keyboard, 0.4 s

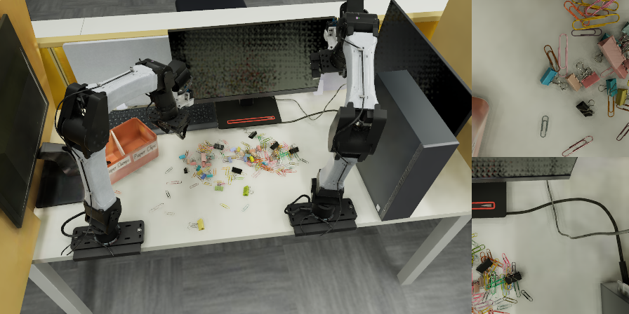R 269 664 869, -4 88 47, 99 -1 11, 95. L -189 842 808, 7 99 8, 87 -2 -48, 56. Camera 977, 0 76 64, 100 0 0

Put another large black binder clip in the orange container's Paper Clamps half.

L> d92 f44 w12 i3 q6 l2
